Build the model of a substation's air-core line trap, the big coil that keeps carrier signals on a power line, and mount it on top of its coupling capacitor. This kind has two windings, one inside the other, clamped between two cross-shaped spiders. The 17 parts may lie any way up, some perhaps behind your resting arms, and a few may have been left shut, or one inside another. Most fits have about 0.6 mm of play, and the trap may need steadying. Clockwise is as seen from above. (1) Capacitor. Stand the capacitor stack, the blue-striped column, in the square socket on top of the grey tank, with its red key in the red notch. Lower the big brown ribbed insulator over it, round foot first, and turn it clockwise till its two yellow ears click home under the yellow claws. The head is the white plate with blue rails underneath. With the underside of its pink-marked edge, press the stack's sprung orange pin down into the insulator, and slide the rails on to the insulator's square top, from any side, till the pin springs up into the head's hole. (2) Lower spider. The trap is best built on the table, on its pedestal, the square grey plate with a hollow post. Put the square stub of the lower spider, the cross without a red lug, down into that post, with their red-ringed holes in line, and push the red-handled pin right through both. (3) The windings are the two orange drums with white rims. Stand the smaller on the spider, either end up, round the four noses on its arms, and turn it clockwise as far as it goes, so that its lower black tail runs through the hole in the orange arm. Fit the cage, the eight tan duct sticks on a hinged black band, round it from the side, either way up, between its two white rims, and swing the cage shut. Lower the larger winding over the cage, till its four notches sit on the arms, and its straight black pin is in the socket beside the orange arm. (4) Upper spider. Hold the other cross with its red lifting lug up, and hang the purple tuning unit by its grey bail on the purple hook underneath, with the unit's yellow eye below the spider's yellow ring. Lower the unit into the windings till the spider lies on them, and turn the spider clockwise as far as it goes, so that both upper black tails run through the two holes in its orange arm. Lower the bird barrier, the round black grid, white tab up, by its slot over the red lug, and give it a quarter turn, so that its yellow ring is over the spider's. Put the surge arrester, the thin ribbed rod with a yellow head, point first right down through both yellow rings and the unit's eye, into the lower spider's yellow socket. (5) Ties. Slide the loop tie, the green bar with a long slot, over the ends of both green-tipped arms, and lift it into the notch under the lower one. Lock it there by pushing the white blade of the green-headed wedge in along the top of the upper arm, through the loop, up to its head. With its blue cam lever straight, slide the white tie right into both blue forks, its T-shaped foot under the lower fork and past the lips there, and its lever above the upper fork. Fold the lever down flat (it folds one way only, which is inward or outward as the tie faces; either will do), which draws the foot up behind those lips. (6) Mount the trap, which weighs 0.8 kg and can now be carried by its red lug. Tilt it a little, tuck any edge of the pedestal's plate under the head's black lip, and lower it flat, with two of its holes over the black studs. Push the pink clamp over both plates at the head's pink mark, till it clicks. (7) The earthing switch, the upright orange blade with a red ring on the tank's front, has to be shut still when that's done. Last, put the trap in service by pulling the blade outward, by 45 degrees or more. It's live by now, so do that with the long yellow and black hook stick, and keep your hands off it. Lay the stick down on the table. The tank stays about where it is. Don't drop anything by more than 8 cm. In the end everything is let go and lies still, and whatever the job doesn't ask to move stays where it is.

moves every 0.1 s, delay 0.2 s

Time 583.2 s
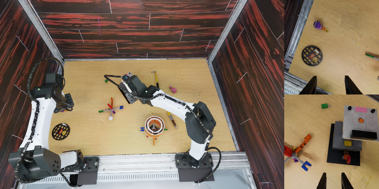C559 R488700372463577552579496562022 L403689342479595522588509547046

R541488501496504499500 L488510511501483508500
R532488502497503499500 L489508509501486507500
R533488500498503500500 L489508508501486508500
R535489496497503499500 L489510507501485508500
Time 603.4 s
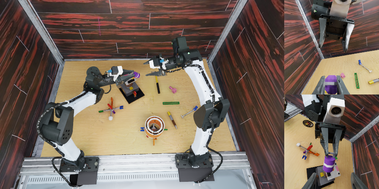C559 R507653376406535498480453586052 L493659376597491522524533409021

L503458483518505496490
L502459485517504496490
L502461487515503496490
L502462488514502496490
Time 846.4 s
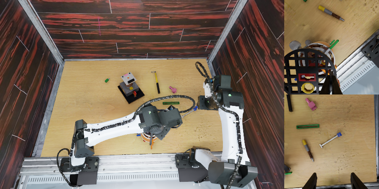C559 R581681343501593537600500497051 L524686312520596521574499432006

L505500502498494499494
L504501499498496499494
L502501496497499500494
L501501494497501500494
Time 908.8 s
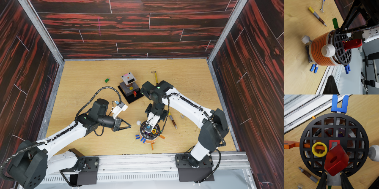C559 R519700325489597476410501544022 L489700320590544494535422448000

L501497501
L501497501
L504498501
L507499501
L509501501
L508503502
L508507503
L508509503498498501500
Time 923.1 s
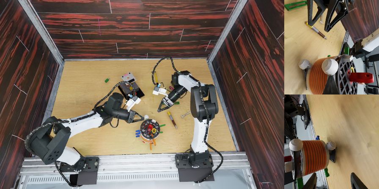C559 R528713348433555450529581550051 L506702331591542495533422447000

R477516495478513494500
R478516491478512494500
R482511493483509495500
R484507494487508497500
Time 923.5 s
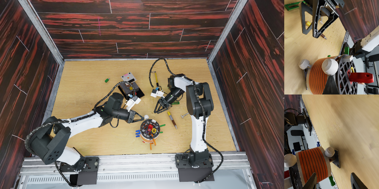C559 R524718346431549446540587528051 L506702331591542495533422447000

R486505494490506498500
R487504492492505498500
R487503493493504498500
R489502496495504499500
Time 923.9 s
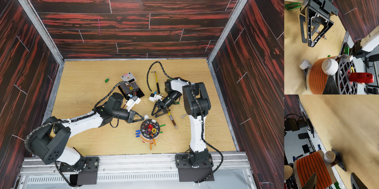C559 R521721343431546444547587513051 L506702331591542495533422447000

R490500497496504500500
R491500496497503500500
R490499495497503500500
R490499495498502501500
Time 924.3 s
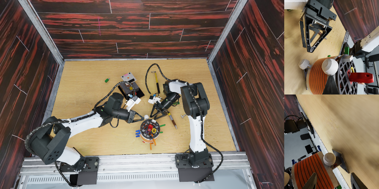C559 R519723340432545442550586507051 L506702331591542495533422447000

R491497497
R492495500501502502500
R493495502501502502500
R493494503502502503500
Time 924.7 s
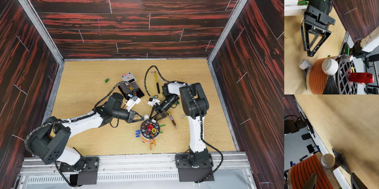C559 R519724338433544441552585504051 L506702331591542495533422447000

R493494503502502503500
R493494503502502503500
R493493502502502503500
R493493502501501503500
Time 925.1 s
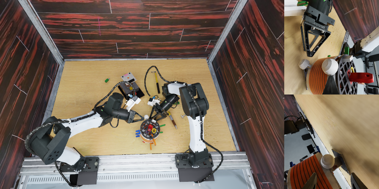C559 R519724338432544441552585504051 L506702331591542495533422447000

R494493502501501503500
R494493503502501503500
R493493503502501503500
R493493503502501503500
R494493503502501503500
R493493503502501503500
R493493503502501503500
R494493503502501503500
R494493503502501503500
R493493503502501503500
R493493503502501503500
R493493503502501503500
R494493502502501503500
R494493502502501503500
R494493503502501502500
R495494503502501502500
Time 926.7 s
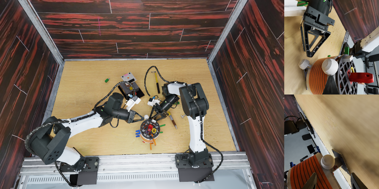C559 R518724338432544441552585503051 L506702331591542495533422447000

R495494503502501502500
R495494503502501502500
R495494503502501502500
R495494503502501502500
R496494503502501502500
R497495503
R499495503
R499497503
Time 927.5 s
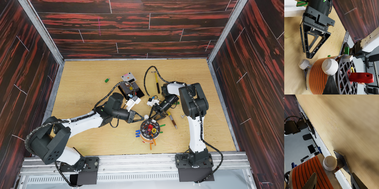C559 R517724338431543441551586503051 L506702331591542495533422447000

R499497502
R499497502
R500497502
R500497502
R500497502
R500497502
R500497502
R500498502
R500499502
hold
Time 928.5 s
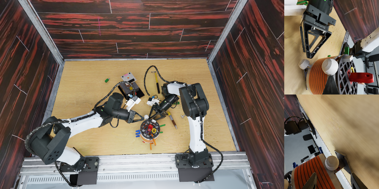C559 R517723338431543442551586504051 L506702331591542495533422447000

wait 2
R498501499
R496503497
R494504495
R493505493
R495504493
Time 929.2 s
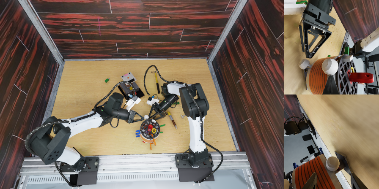C559 R516723338431543443550586505051 L506702331591542495533422447000

R495504494
R495505494
R494505493
R493506492499500501500
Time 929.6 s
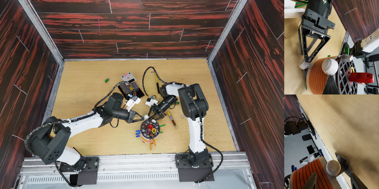C559 R515724337431543442550586505051 L506702331591542495533422447000

R494505494
R494505494
R494505494
R495505493
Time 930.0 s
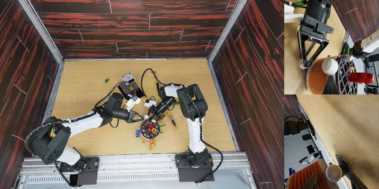C559 R513725335431543442549587505051 L506702331591542495533422447000

R495504494
R496504495
R497503496
R499502497
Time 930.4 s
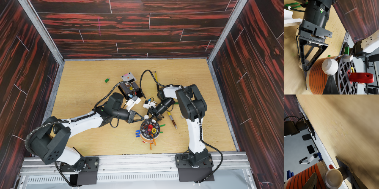C559 R511726334431543442549587505051 L506702331591542495533422447000

R499502497
R500501497
R500501497
R500501497
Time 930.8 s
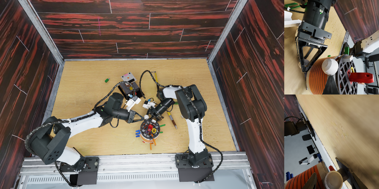C559 R511726334431543442549587505051 L506702331591542495533422447000

R500501497
R500501497
R500501497
R500501497
R500501497
R500501498
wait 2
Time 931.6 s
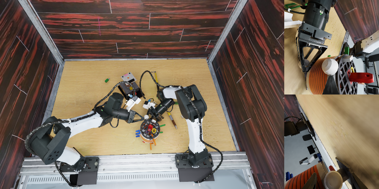C559 R511727333430543442549587504051 L506702331591542495533422447000

hold
R500500500500500500460
R500500499500500500460
R500500499500500500467
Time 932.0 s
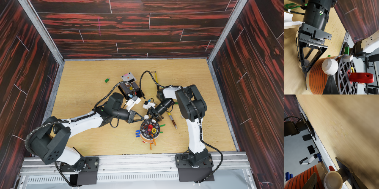C559 R511727333430542442549587504042 L506702331591542495533422447000

R500500499500500500476
R500500500500500500475
R500500500500500500475
hold
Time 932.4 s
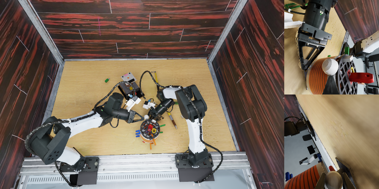C559 R511727333430543442549587504026 L506702331591542495533422447000

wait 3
L501500500
L502499500
L503499500
L505499501
L506499502
L506499503
L507496505
L507495506
L507494507
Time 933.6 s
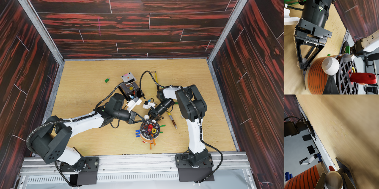C559 R511727333430543442549587504026 L507704330590543493533421448000

L507493508502498499500
L508493508502498499500
L508493508502498499500
L508494507502498499500
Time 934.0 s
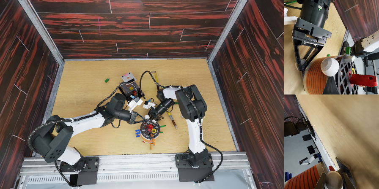C559 R511727333430543442549587504026 L508704330590543492533421448000

L508493506502498498500
L508493506502498498500
L509493505502498498500
L509493505502499498500
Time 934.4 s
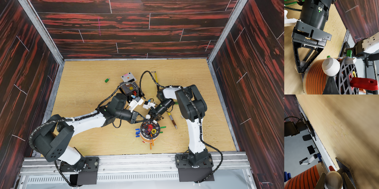C559 R511727333430543442549587504026 L509704330590544493534421448000

L510493505502499498500
L508493505502499498500
L507493504502499498500
L507493504502499498500
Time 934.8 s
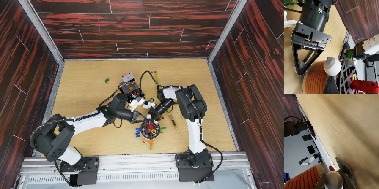C559 R511727333430543442549587504026 L510704331590544494535421449000

L507493504502499498500
L507493504502499497500
L507493504503499498500
L507493504503500498500
L507493504503500497500
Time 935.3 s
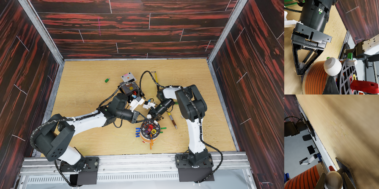C559 R511727333430543442549587504026 L510704331590544494535421449000

L507493504503500497500
L507493503503500497500
L500496502501500499500
L494499501499500500500
R501501500 L495498502500500499500
R501501501502499500490 L497496502
R501501501502499500527 L498496501
R501501501502499500527 L498496501
R501501501502499500523 L498496501
R501502501 L498496501
R501502501 L498496501
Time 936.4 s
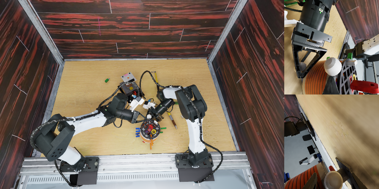C559 R511726333430543442549587505051 L510704331590544493535421450000

R501502501 L499496501
R506500505 L495493501
R511498508 L491491501502500498500
R511497508 L491491501
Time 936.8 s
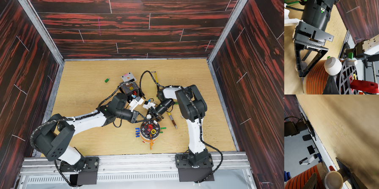C559 R511726333430543442549587505051 L509704331589544493535421451000

R513498507 L490490499
R514499505498499497500 L490494497
R514500504498499497500 L489497497
R514501503498499497500 L489498497
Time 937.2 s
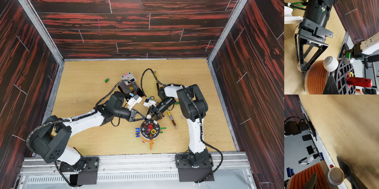C559 R512724336429543444547588507051 L507701332590543494534421449000

R514502502497499497500 L489499496
R514502502497498497500 L489498496
R513502503497498497500 L489498495
R511505501497498496500 L492500495
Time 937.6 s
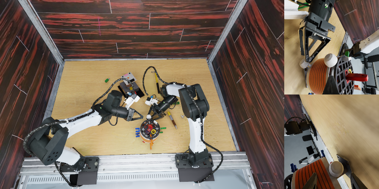C559 R514722338429543444547588508051 L504700333590542495534421449000

R509508498496498496500 L495501495
R508509496496498496500 L496503495
R507509497496498496500 L497503496
R507509497496499496500 L497503496
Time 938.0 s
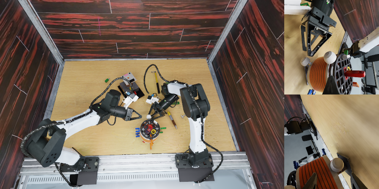C559 R515721339429543445547588509051 L503699333590542494534421449000

R507509497496499496500 L497502496
R507509497496499497500 L497502496
R507509497496499497500 L497502496
R507509497496499497500 L497502496
R507509497496499496500 L497502496
R507509497496499496500 L498502497
R506509498496499497500 L499501499
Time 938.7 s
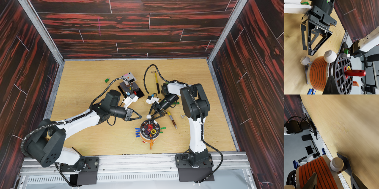C559 R516721339429543444547588509051 L502699332590543494534421449000

R505508498496499497500
R505508498497499497500
R504507499497499497500
R504507499497499498500
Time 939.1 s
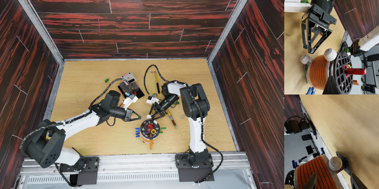C559 R516722339430543444547588508051 L502699332590543494534421449000

R504506499497499498500
R504506499497499498500
R504506499497500498500
R504506499497500498500
R504507499497500498500
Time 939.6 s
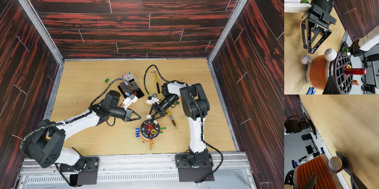C559 R516722339430543443547588508051 L502699332590543494534421449000

R504507499497500498500
R504507499497500498500
R504507499497500498500
R504507499497500498500
R503506498498499498500
R502503498
hold
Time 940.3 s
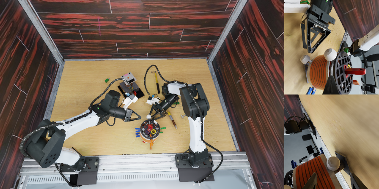C559 R517723339430543443548587507051 L502699332590543494534421449000

hold
hold
R503489505502500501489 L494491505500499502500
R505477511505501504489 L487482510500497503500
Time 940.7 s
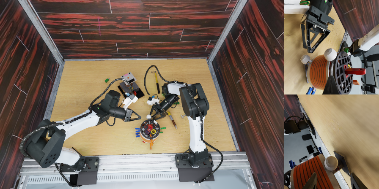C559 R517723338430543443549587506051 L502699332590543494534421449000

R507474516509501505494 L478475518502493505500
R508474518511501506500 L474469523505491506500
R507475516513500506500 L471473523505490508500
R507475517516500506500 L466484523504488511500
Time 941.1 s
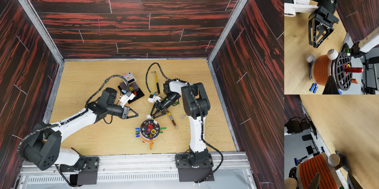C559 R519720342429543445547588509041 L497695335590544498538422450000

R508476517518500506500 L462491522503487514500
R508477517518500506500 L462495520503487514500
R509477520520499506500 L460495518503487515500
R509477521522499506500 L458495517504486515500
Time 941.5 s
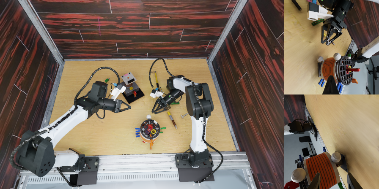C559 R521716347426545451542589519041 L487689343586550511549428451000

R509478520521499505500 L461496515503487515500
R510477520522499504500 L459497513503487516500
R511477522524499504500 L457498512502486516500
R510479520523498503500 L459498510502487515500
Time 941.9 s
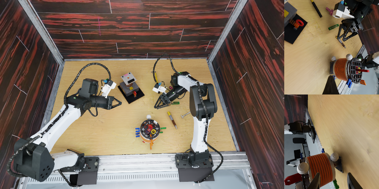C559 R524711353423549458538587532041 L475687348577559524563435456000

R511478521525498502500 L456498507501487516500
R512478522527498501500 L454498506501487517500
R511479521525498501500 L457498505501488516500
R513477521526499499500 L455498501500487517500
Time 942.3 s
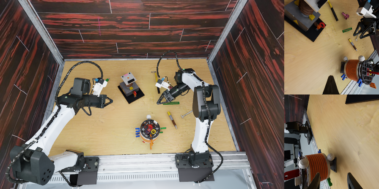C559 R528707358422553466535581546041 L462687350566567534575445464000

R514476522527498497500 L453498498499487518500
R513477520525499497500 L456498498499488517500
R514476519525499494500 L454497495498488517500
R516477516524500491500 L453498492497488518500
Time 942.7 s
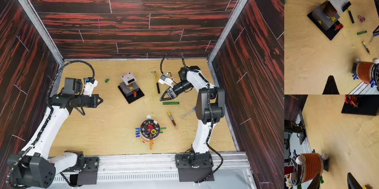C559 R532703362423559475535571561041 L450687351551575542586455474000

R515478514522500490500 L455498491496488517500
R514479510518502487500 L455496488496488518500
R513482505514504484500 L453496485495488518500
R511485503511505484500 L456496484495489517500
